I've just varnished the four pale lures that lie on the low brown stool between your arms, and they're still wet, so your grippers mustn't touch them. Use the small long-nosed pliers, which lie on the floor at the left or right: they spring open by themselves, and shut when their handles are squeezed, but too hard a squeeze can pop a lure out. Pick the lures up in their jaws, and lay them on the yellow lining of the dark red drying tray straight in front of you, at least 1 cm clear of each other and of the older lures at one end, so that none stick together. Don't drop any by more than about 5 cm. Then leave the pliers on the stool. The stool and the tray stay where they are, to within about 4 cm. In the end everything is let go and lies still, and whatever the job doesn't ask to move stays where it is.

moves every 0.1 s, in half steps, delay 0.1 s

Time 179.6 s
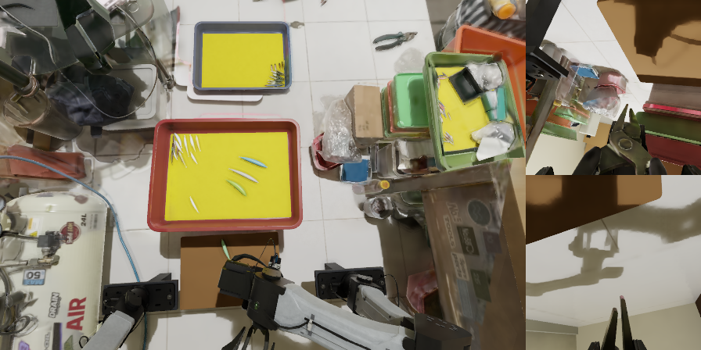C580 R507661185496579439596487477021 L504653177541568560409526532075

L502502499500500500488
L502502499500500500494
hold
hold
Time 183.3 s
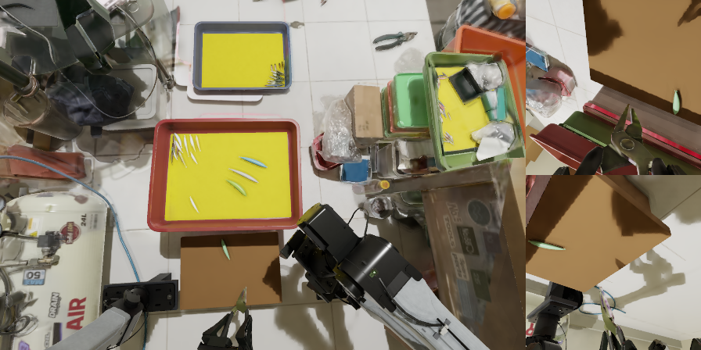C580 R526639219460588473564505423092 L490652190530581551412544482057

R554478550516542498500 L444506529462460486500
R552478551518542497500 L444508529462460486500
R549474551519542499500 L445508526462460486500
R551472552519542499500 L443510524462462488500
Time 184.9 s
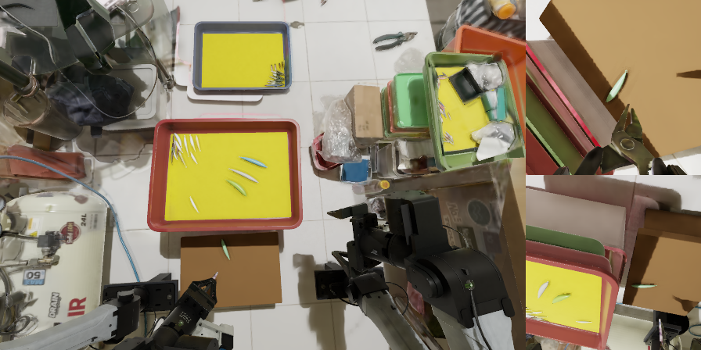C580 R545633239455588513512520403092 L471651205526592529446539425057

R513472521514512499500 L482510496486492498500
R509474516514508499500 L486512491488496501500
R505474514512504499500 L489512488491500502500
R504476512512504499500 L490512490493500500500
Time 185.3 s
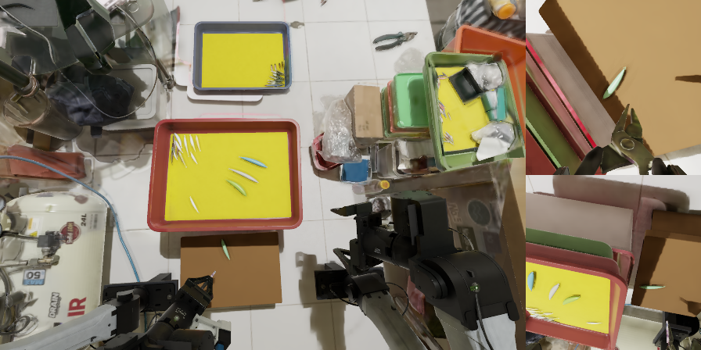C580 R546633240455588516509522403092 L470651205527593527449537423057

R504476512512504499500 L490510490493500500500
R505478511510504497500 L491510492493500500500
R504482509509502498500 L494506492
R504488505506502498500 L496506495
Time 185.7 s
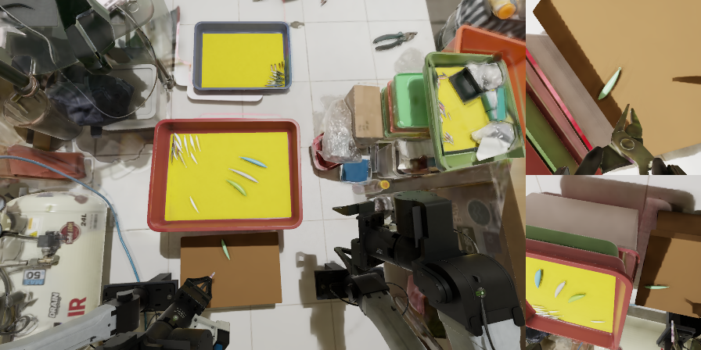C580 R547630241456588519508525403092 L469652204527593525449535422057

R501496502 L498502497
hold
hold
hold
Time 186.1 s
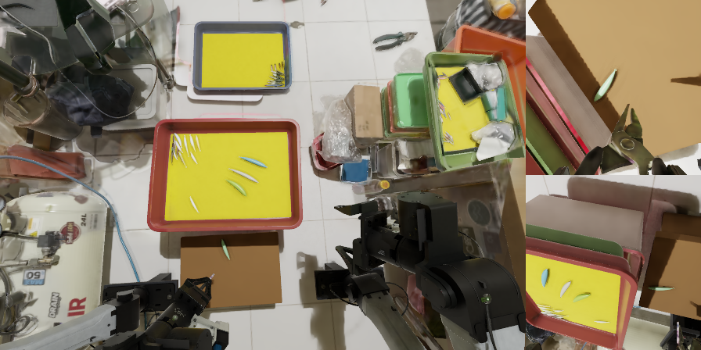C580 R547630241457588521507526404092 L469653204527593524449535421057

hold
L498500501501500502514
L500500500500500500506
hold
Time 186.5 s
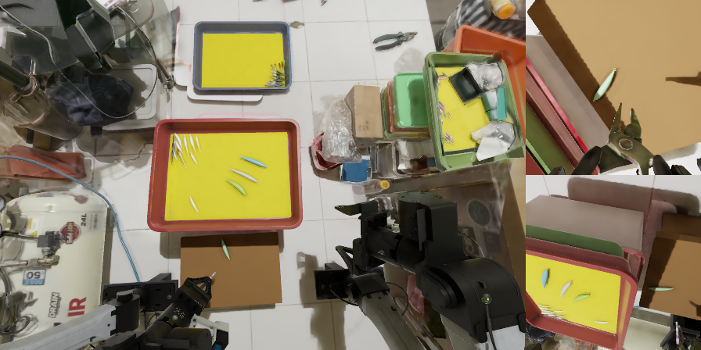C580 R547630242457588521507526404092 L469653204526594524449534421067

hold
hold
hold
hold
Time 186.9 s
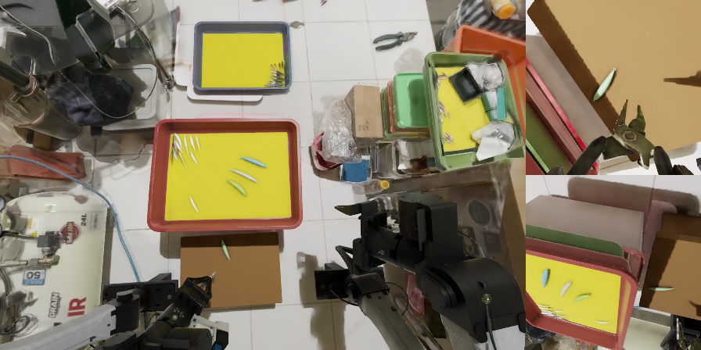C580 R547630242457588521507526404092 L469653204526594524449534421064

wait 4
L502508503505500496500
L504518502511500495500
L505536504522502486500
L506544508531502482500
L498532511526500488500
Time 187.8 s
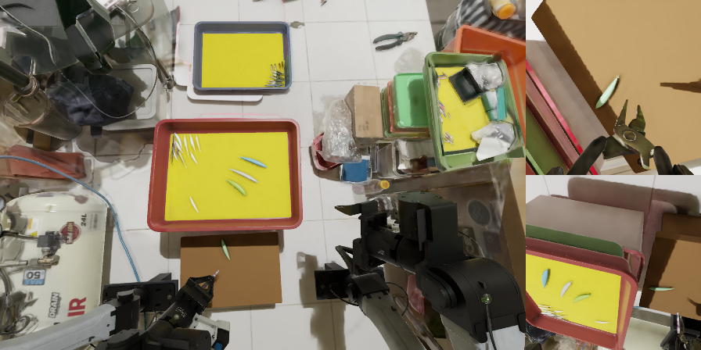C580 R547630242457588521507526404092 L470658203534590529450543425064

L500526517526498491500
L509522518523498491500
L506524515521500492500
L502518513518500494500
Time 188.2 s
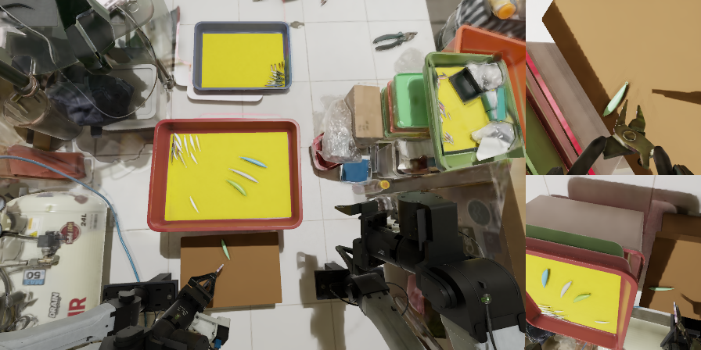C580 R547630242457588521507526404092 L471664205538585537453553429064

L504514512514500495500
L507510512510500497500
L508510511507500500500
L507512512507502502500
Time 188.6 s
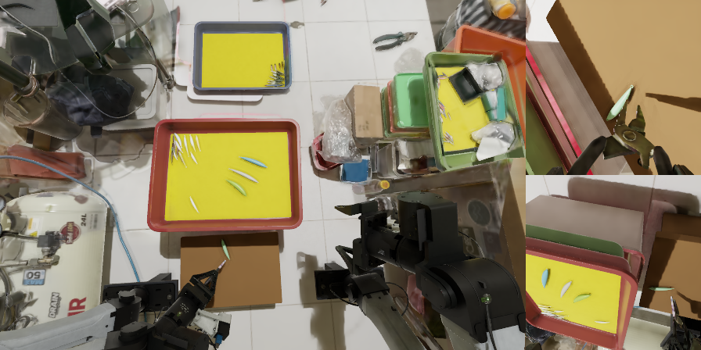C580 R547630242457588521507526404092 L472666206541582540455556431064

L507514512507502502500
L504516512505502504500
L502510509505502504500
L499506506505502504500
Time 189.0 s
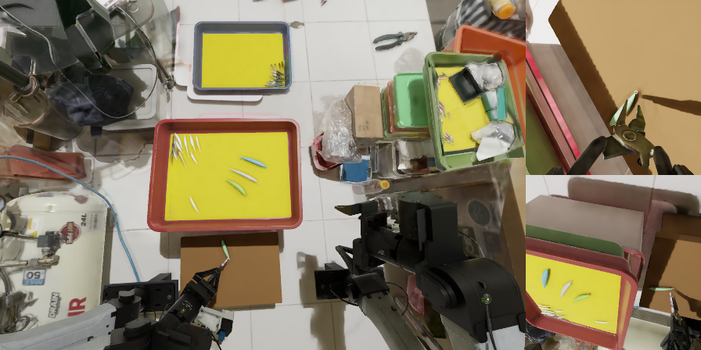C580 R547630242457588521507526404092 L473668207541582541455557431064

L501504504505504504500
L501502504
L500502503
L500502503
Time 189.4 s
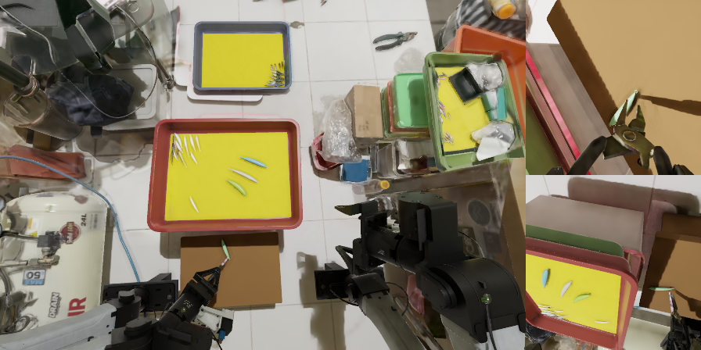C580 R547630242457588521507526404092 L473668207541582541454557432064

hold
hold
hold
hold
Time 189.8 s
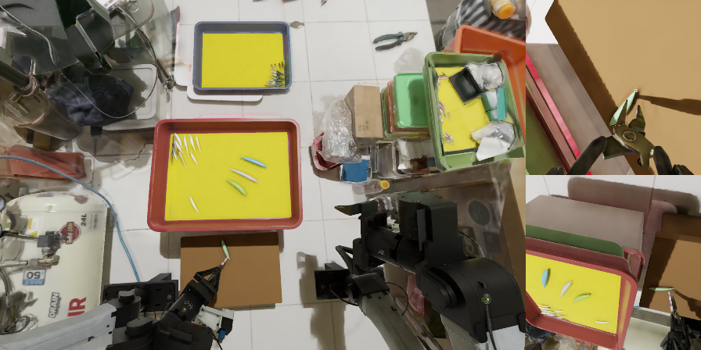C580 R547630242457588521507526404092 L473668208540582542453557433064

hold
hold
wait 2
L501502502
L501504502
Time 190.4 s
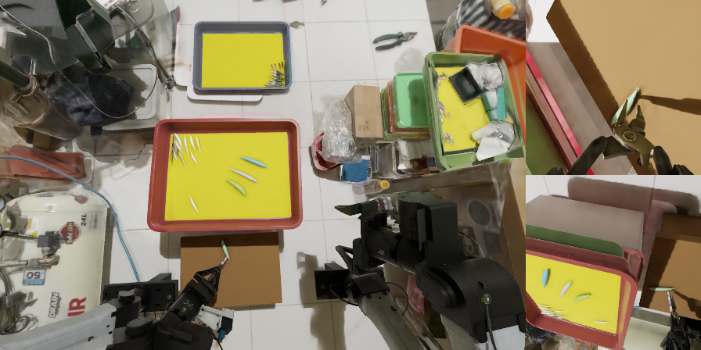C580 R547630242457588521507526404092 L473668208540581542453558433064

L501508502
L502510503
L502514506
L503516508
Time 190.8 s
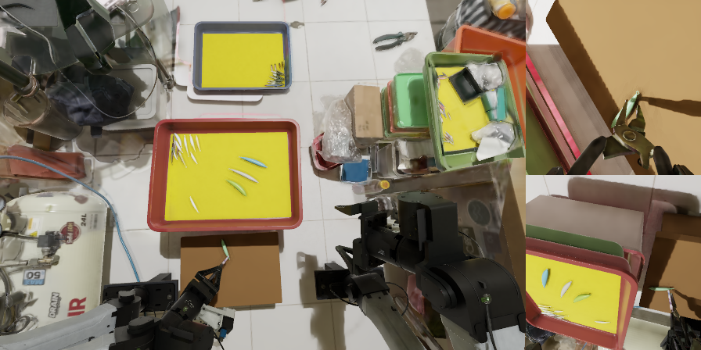C580 R547630242457588521507526404092 L474670208541581543453559434064

L501512504
L501510502
L503508500
L503508500
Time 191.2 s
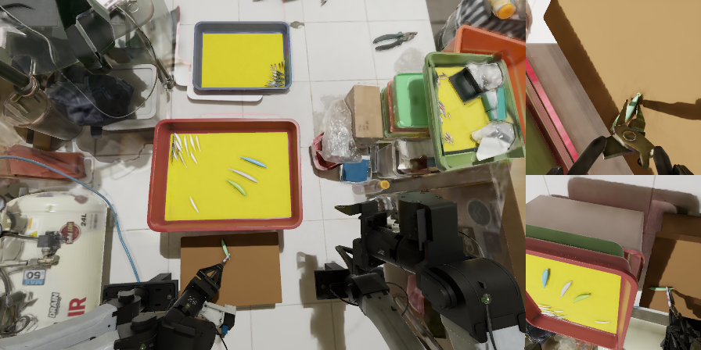C580 R547630242457588521507526404092 L474671209540581543453559434064

L500506500
hold
hold
hold
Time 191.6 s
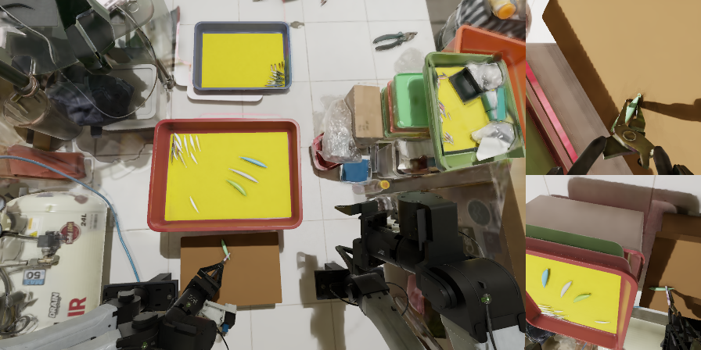C580 R547630242457588521507526404092 L474672210540581544453559434064

hold
hold
hold
hold
hold
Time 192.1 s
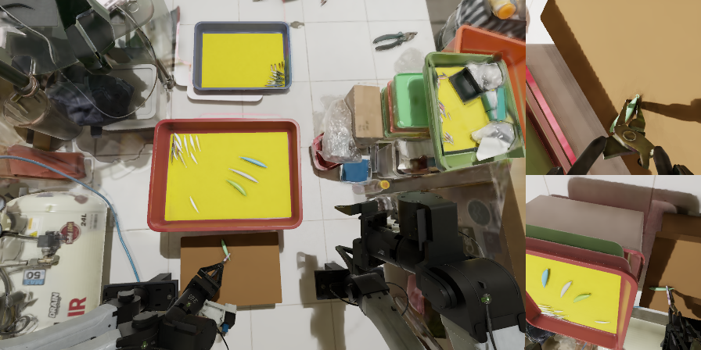C580 R547630242457588521507526404092 L474672209540581542453558434064

hold
hold
L500500500500498500492
L500500500500498500492
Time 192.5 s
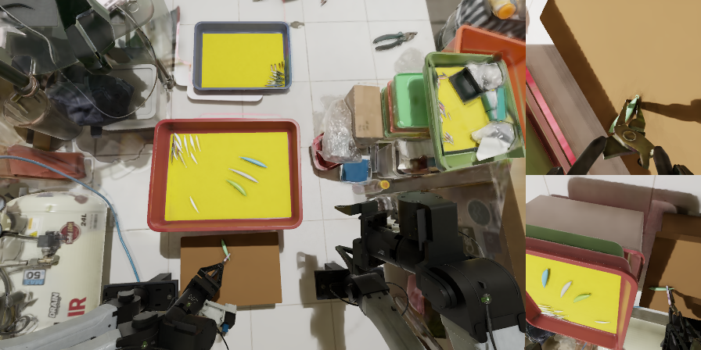C580 R547630242457588521507526404092 L474672209540581542453558434061

L500500500500500500495
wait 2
L500500500500500500506
hold
L500488500
L500476500
L500464500
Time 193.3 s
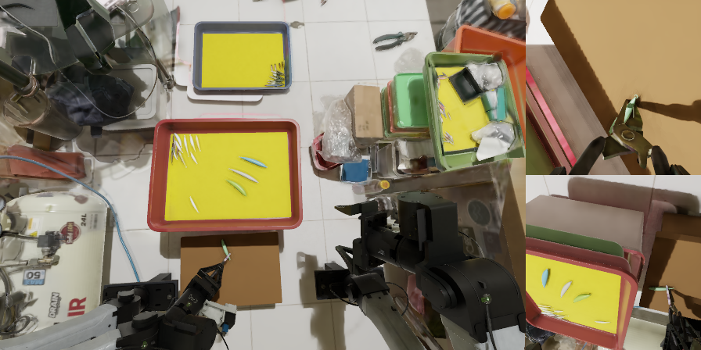C580 R547630242457588521507526404092 L473672209539582542452557434061

L507452500
L517454500498500491500
L524458499499498488500
L520466500500500490500
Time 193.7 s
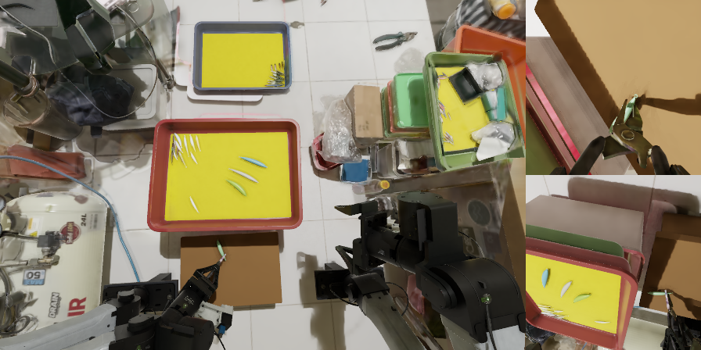C580 R547630242457588521507526404092 L472670209537583542451556433061

L517472500501498492500
L517472500501498492500
L517472500501498492500
L514476502500498493500
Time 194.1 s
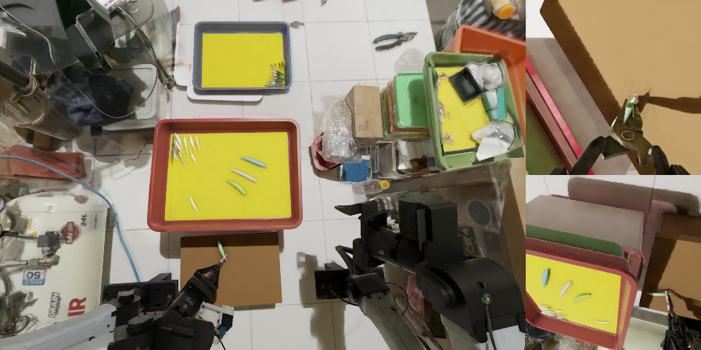C580 R547630242457588521507526404092 L473668209538582542452556433061

L508484504
L504492502
hold
hold
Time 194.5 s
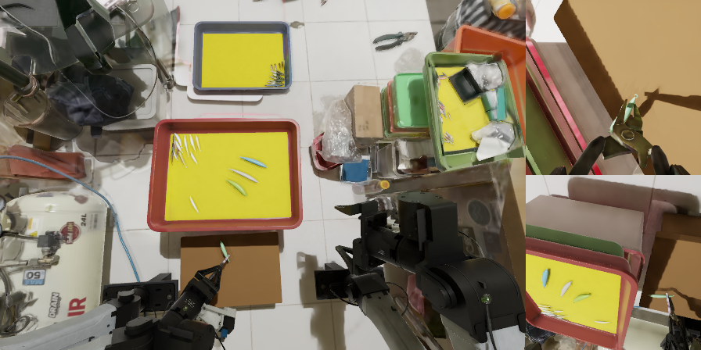C580 R547630242457588521507526404092 L474666209540582542453557433061

hold
L511468502
L523438501
L538404504
L540390508499498498500
L533388515498494501500
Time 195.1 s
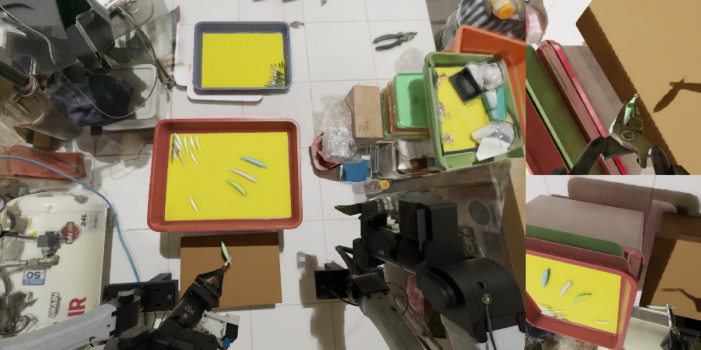C580 R547630242457588521507526404092 L478651210539582542454557432061

L530386518498494501500
L526390525495490504500
L522392531494488505500
L521400549491482504500
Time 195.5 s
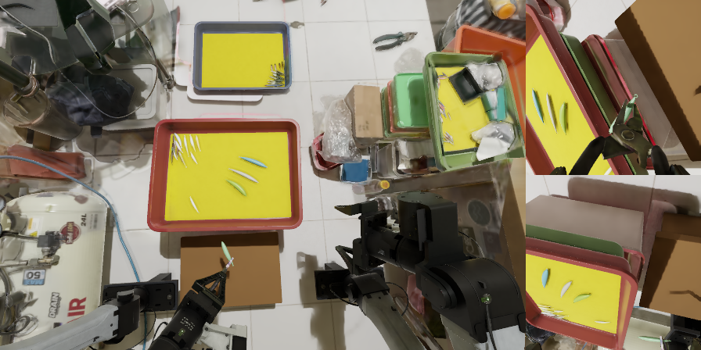C580 R547630242457588521507526404092 L481633213535583544457556429061

L519408560488478507500
L516440570486476508500
L517470574483478507500
L512492568484480509500
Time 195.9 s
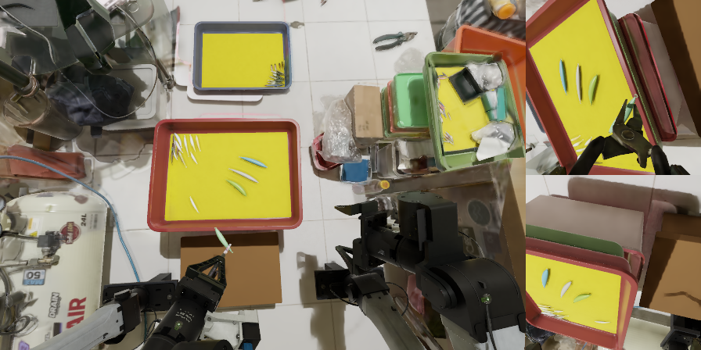C580 R547630242457588521507526404092 L483616225526585545468552421061

L510514567483482507500
L511528569482482506500
L506538570482482506500
L506550565482484506500
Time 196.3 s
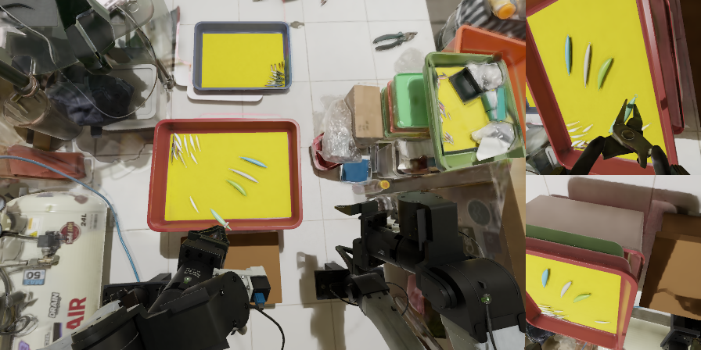C580 R547630242457588521507526404092 L483616238516589543480546413061

L502560560484486505500
L504564559484488502500
L501576546487490502500
L498586531486494505500
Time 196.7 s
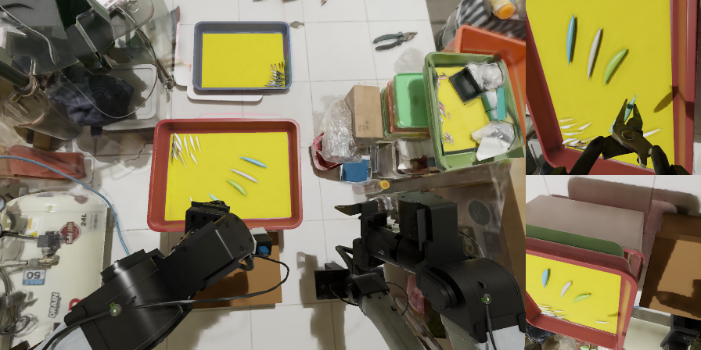C580 R547630242457588521507526404092 L482622251512591540492541409061

L492592516485498506500
L491586512486498508500
L492566503486500508500
L495562496488502507500
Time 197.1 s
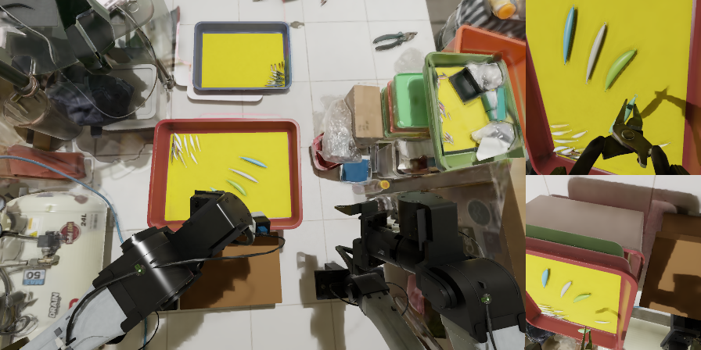C580 R547630242457588521507526404092 L481631255509592538495539408061

L497560492489504505500
L494562492489504505500
L493556490489504505500
L494548492491504504500
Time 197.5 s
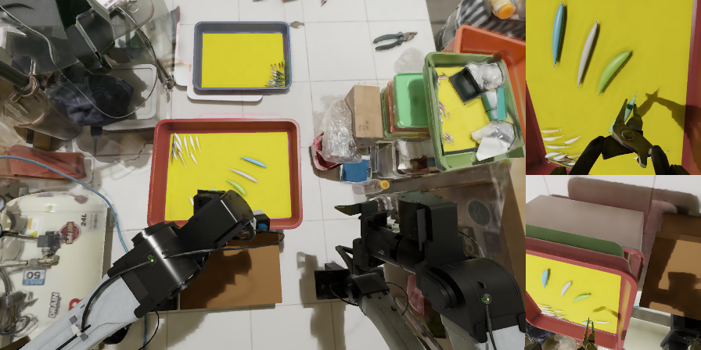C580 R547630242457588521507526404092 L481635255509592537495538408061

L494546492492504503500
L494546492494504505500
L493546490492504506500
L493538490494504505500
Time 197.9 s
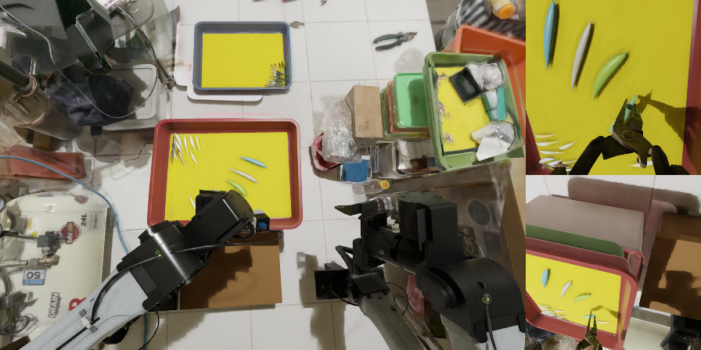C580 R547630242457588521507526404092 L481639255509593537495537407061

L494532492492504503500
L493530490492504503500
L493528490492504503500
L493528490492502503500
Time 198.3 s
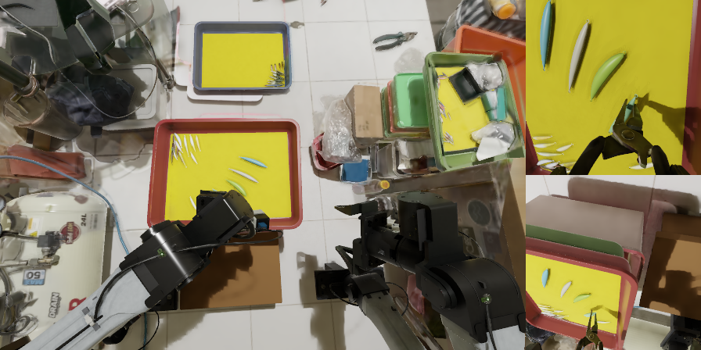C580 R547630242457588521507526404092 L481639255509593537495537407061

L494526492492502503500
L495520494495502504500
L499514496
L500510497
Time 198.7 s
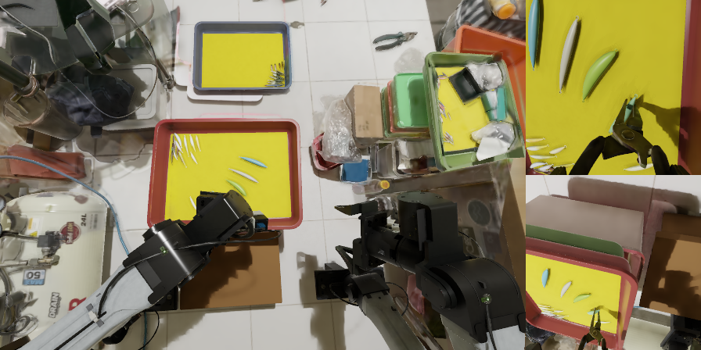C580 R547630242457588521507526404092 L481642254508594534493535406061

L502504499
L502504499
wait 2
L500502500500500500514
hold
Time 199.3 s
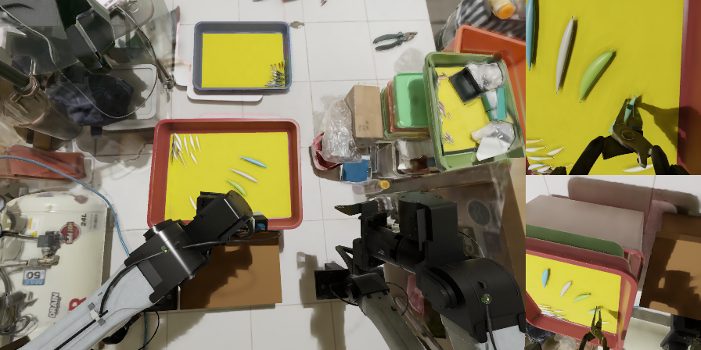C580 R547630242457588521507526404092 L481642254508594534493535406063

L500502500500500500496
L500502500498500501489
L499502498498500501493
hold
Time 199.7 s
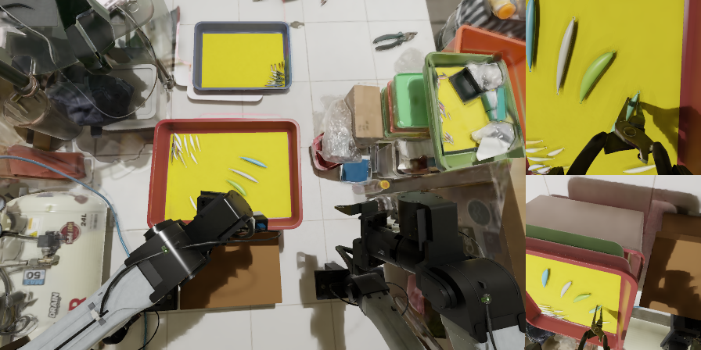C580 R547630242457588521507526404092 L481642254508594534493535406064

hold
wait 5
L500498500
L501494502
L502488503
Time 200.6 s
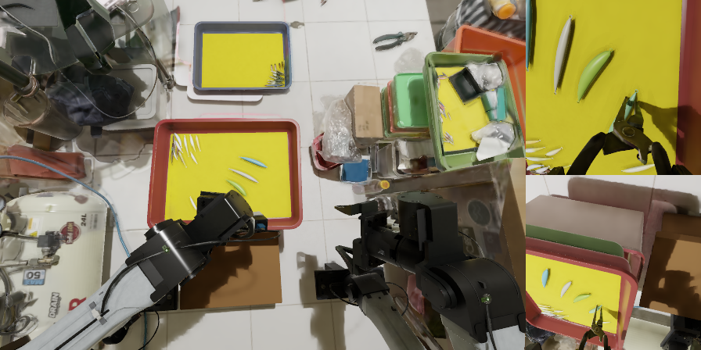C580 R547630242457588521507526404092 L480643253507594533493533406063

L504480505
L508472507
L509464508505500494500
L510462510507500492500
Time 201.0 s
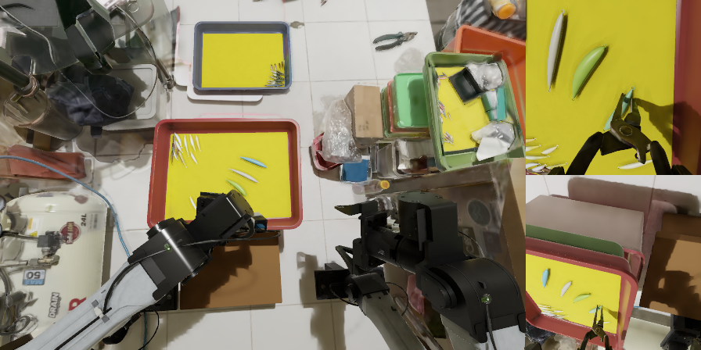C580 R547630242457588521507526404092 L479643253505595531492532405063

L510462510507500492500
L510464510507500492490
L510468510507500492490
L510472510507500492495
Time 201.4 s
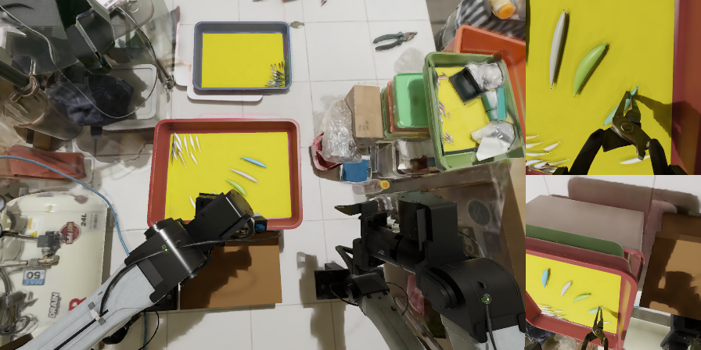C580 R547630242457588521507526404092 L480642253505595531492532406057

L510472510505500494500
L510472510505500494500
L510472510507500492500
L506480508505500494507
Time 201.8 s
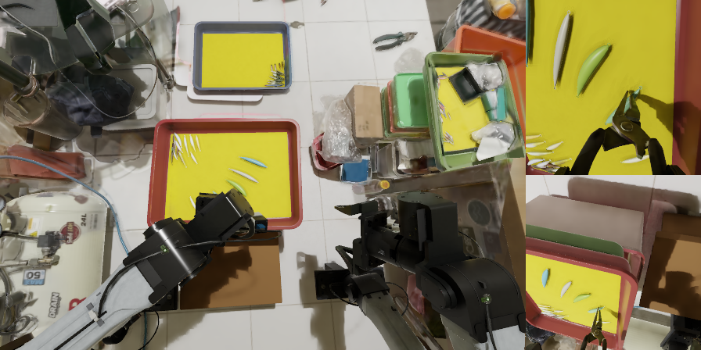C580 R547630242457588521507526404092 L480640253506595532492532406057

L504486505
L504488505
L502490503
L500494503
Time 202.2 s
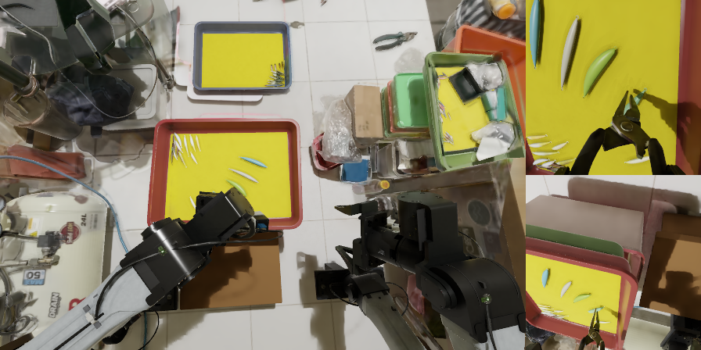C580 R547630242457588521507526404092 L481639254507594533492533406057

L501494502
L501494502
L500494500
L500494500
L500494500
L500496500
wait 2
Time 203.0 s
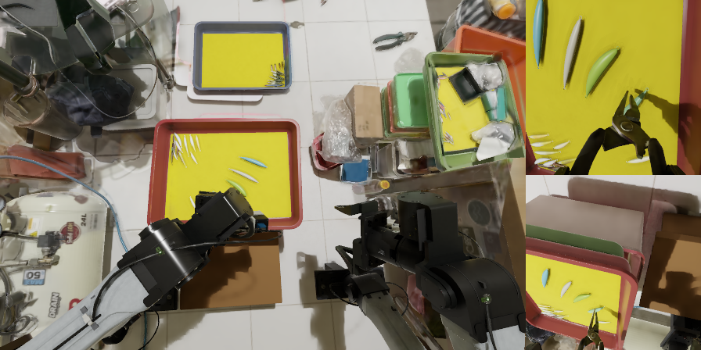C580 R547630242457588521507526404092 L481638254508594534493534406057

hold
L503472488
L504444475500498497500
L512420449501492487500
L520412426501488477500
L523436413499480468500
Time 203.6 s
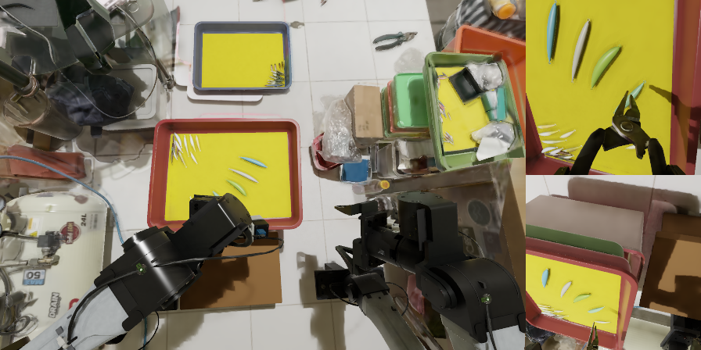C580 R547630242457588521507526404092 L482627248512593535495535407057

L522464415496474461500
L518506420493470460500
L512542422488468464500
L510570426485468469500
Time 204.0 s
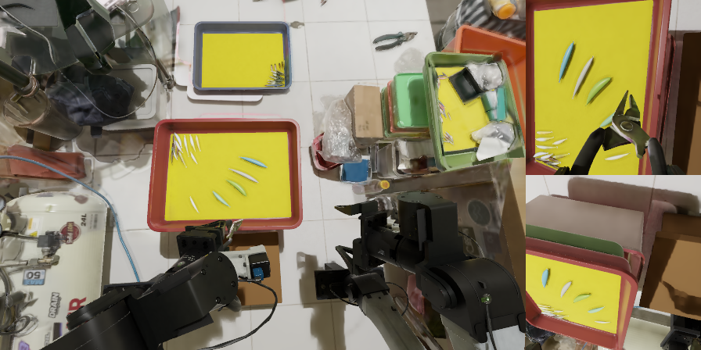C580 R547630242457588521507526404092 L487619236533585540514538408057

L506580431485468469500
L504590435488466469500
L501594440488466469500
L497600448490464473500
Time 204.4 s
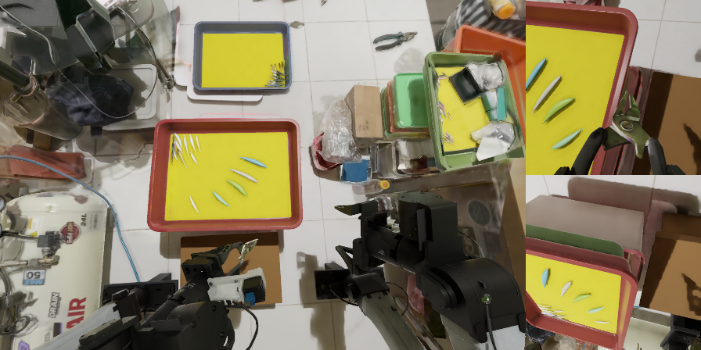C580 R547630242457588521507526404092 L491627224550577540531527409057

L491604454491464474500
L486588471494468485500
L485588476495468486500
L491592477497468482500
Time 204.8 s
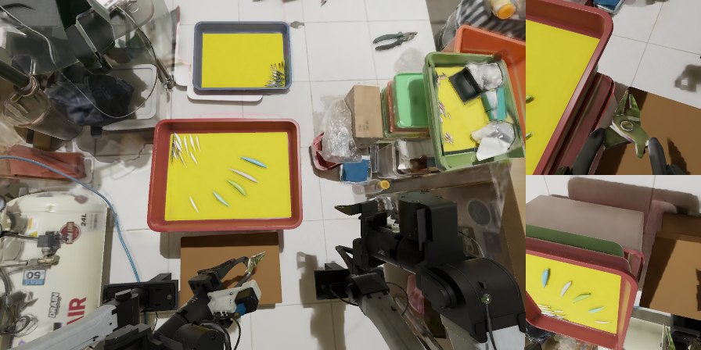C580 R547630242457588521507526404092 L493637217558569544545517413057

L486592478498472487500
L481600481499472488500
L485600483499472486500
L483610480499472486500
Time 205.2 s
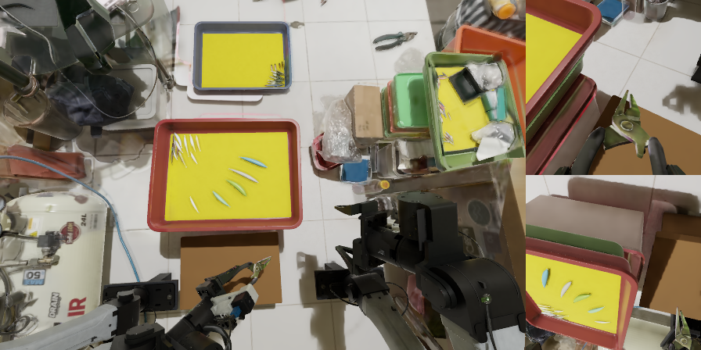C580 R547630242457588521507526404092 L496647211565559547555506416057

L477622485500472493500
L473624490501474494500
L471618494503476498500
L466600500504478502500
